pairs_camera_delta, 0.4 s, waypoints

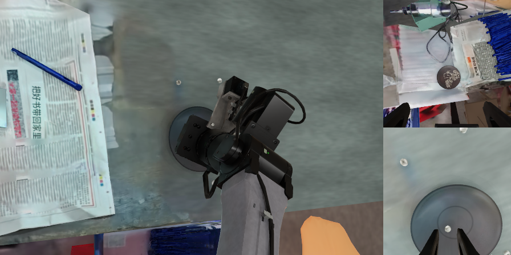R 8 19 756, -29 -12 95, 87 39 31, 26. L -568 35 193, -31 -32 90, 91 16 38, 92. Camera 715, 40 -13 -91

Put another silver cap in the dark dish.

R: position x=+11 y=-24 z=-35 rotation rx=+5.1 ry=+1.7 rz=+2.5 grip=+1 | L: position x=+0 y=+0 z=+0
